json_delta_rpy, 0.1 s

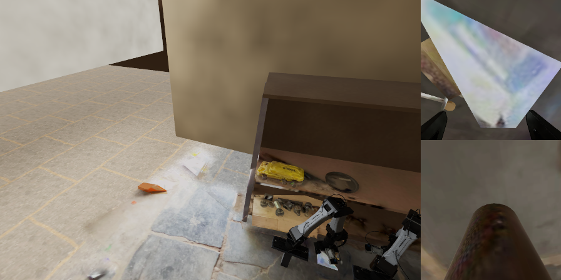R 209 -330 72, -1 1 -100, 98 -18 -1, 11. L 168 -8 27, 2 -1 -100, -43 90 -1, 90. Camera -866 368 1417, 78 35 -53, 41 -91 0

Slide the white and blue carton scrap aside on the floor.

{"right": {"grip": 0.11}, "left": {"position": {"x": -0.2, "y": 0.4, "z": -0.1}, "grip": 0.98}}
